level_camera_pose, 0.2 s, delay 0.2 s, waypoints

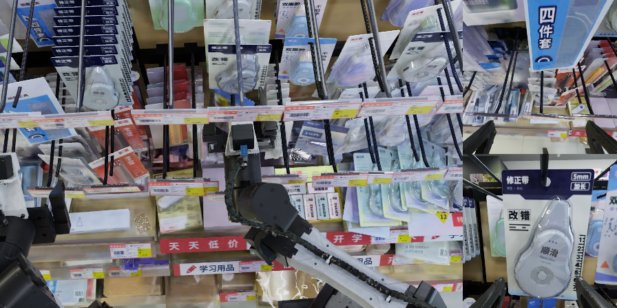R 8 766 395, -8 -30 95, 100 -1 8, 72. L -311 802 253, -7 56 83, 100 1 8, 93. Camera 1213, 0 93 36, 100 0 0
R502692349492470595600499508072 L422701313493556583600501508093

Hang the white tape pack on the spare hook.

R502691352493471595600500507073
